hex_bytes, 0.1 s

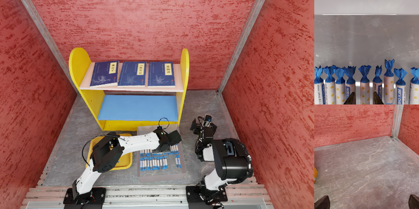R 275 772 494, 20 23 95, 98 5 -22, 93. L 14 858 363, -3 95 32, 100 0 9, 21. Camera 887, -1 77 63, 100 1 0

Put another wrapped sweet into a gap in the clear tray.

80080080080080080000081D7D878D83181A7B0B7C
